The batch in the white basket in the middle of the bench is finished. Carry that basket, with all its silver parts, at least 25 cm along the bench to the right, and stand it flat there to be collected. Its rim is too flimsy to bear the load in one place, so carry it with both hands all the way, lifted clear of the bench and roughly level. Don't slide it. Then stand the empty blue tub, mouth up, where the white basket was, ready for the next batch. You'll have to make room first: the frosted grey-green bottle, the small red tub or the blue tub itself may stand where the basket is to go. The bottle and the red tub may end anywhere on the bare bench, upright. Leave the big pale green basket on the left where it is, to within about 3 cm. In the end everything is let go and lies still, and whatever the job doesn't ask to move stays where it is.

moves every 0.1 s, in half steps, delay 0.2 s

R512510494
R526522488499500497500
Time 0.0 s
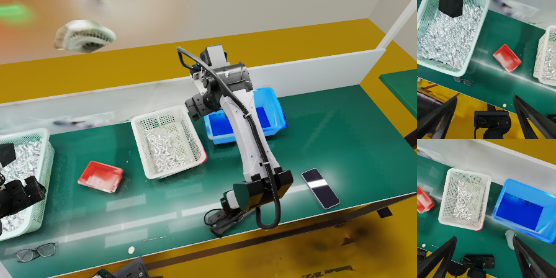C558 R497634365472586542584501554092 L381636293479589541585496553092

R549536481502500496500
R567540476509498495500
R585552469510496494500
R595562467510492494500
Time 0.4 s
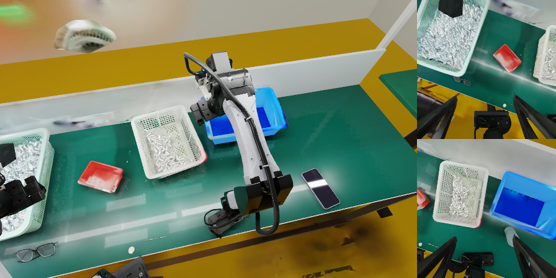C558 R505641362476588541586500551092 L381636293479589541585496553092

R599572467509488491500
R597574468509484491500
R591574470510482489500
R590572474511480490500
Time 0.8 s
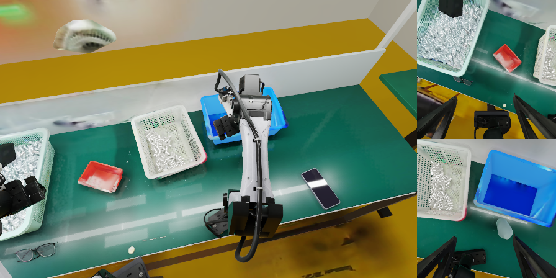C558 R524654357483589543589495545092 L381636293479589541585496553092

R577574483511478492500
R566576491511478492500
R539562503510480494500
R520550509508482497500
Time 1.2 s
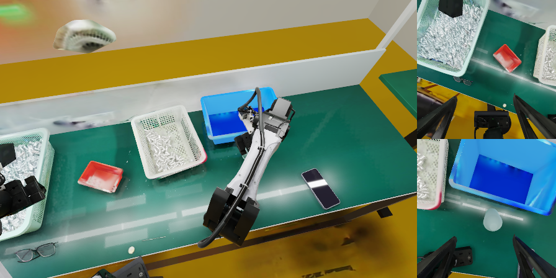C558 R541668353487588546588489546092 L381636293479589541585496553092

R505524509507486499500
R497510505504492502500
R496500505505494503500
R496498505505496503500
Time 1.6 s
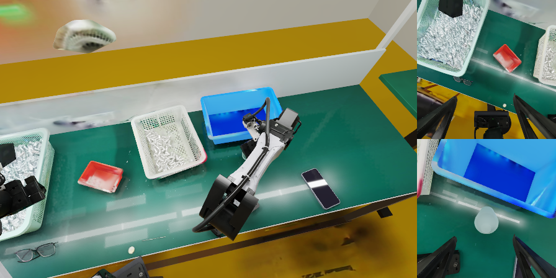C558 R544674353486588546585487551092 L381636293479589541585496553092

R496498505
R497498505
R497498505
R498498504
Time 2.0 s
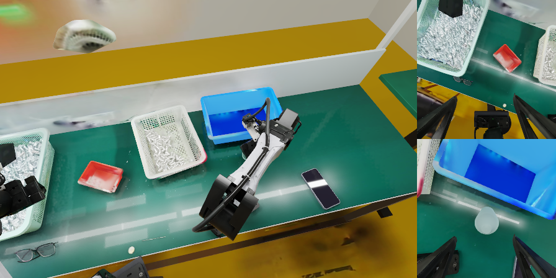C558 R544674353486587546584486552092 L381636293479589541585496553092

R498500504
R498500504
R496500505
R496498505
R496498505
R498514508
R499530513505502504500
R496546514504502506500
R493550514501502507500
R492550516501502507500
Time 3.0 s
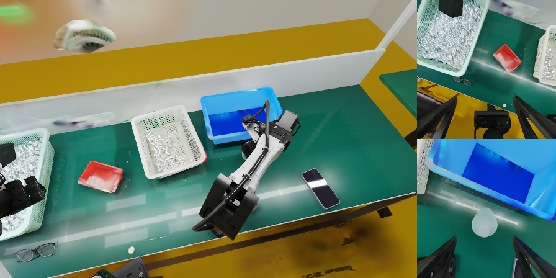C558 R545679355487587548584484551092 L381636293479589541585496553092

R490550517501500507500
R488550516499500506500
R486552516499500506500
R489548515499500506500
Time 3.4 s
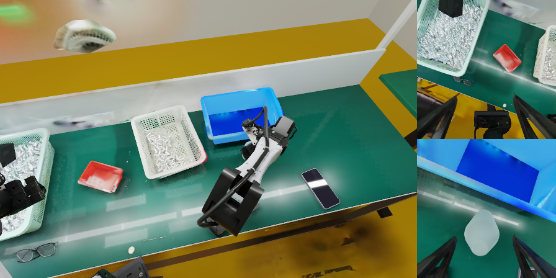C558 R545687358487586549585484551092 L381636293479589541585496553092

R489546510497500505500
R490528506497500505494
R490514502498500504494
R494504504501500503488
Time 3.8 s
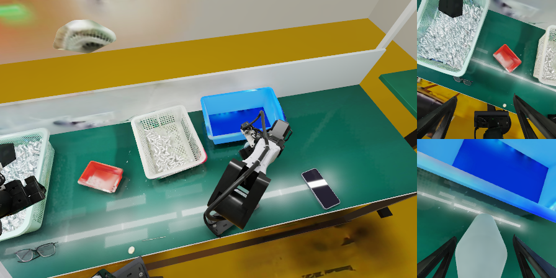C558 R545694359485586548585486551089 L381636293479589541585496553092

R494502504501500503488
R494502504501500503488
R494502504501500503488
R494502504501500503488
